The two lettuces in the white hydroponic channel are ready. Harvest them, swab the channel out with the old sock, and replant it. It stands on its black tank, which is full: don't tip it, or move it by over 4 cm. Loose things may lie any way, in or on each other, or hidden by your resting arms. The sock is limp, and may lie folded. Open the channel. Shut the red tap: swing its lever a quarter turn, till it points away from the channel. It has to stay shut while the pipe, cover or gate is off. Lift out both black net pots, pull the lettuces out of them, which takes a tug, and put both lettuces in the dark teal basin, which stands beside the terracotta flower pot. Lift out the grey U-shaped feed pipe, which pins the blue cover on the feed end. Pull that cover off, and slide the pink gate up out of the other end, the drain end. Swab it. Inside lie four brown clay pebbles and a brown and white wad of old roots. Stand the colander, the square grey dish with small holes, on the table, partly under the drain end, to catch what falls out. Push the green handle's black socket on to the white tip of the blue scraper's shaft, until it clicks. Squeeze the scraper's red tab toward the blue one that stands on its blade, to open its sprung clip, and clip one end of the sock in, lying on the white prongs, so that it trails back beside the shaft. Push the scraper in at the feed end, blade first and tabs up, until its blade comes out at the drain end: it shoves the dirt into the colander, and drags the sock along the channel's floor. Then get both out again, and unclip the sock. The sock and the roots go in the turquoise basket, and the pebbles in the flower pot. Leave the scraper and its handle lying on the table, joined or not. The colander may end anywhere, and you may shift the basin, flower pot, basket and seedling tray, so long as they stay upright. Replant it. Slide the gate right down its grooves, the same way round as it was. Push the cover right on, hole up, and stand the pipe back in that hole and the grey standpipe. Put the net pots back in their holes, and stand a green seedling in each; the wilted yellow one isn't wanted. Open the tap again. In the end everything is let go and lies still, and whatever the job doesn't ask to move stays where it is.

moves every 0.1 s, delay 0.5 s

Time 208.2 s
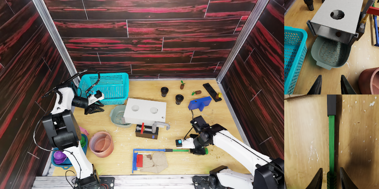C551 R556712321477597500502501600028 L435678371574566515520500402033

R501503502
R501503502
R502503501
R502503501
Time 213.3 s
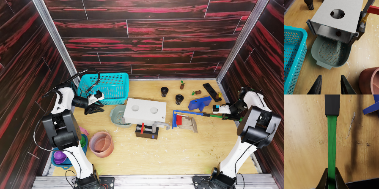C551 R616702368481598505516499599009 L435679371574566515520500402033

R484492498500500503492
R488492497500500503492
R490492496500500503492
R492491496
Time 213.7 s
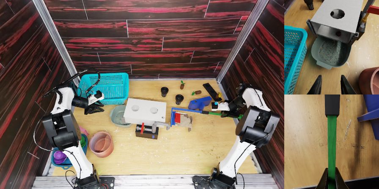C551 R613699369480598503516500599009 L435679371574566515520500402033

R493491496
R493491496
R493491496
R493491496
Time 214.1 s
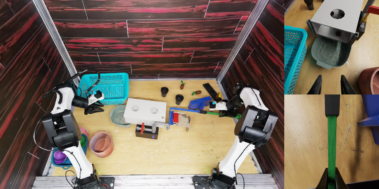C551 R611699370480598502516501599009 L435679371574566515520500402033

R493491497
R494492498
R496496499
R498499500
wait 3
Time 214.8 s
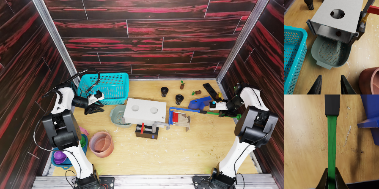C551 R609697369478598503516501599009 L435679371574566515520500402033

hold
R499502502500500499492
R497504503499500498492
R498503503
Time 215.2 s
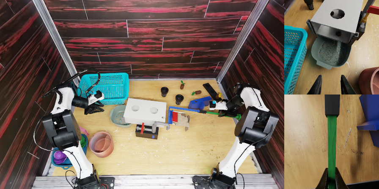C551 R608697369477597503516501599009 L435679371574566515520500402033

R500503503
R503503502
R504503501
R504503501
R504503501
R504503501
R504503501
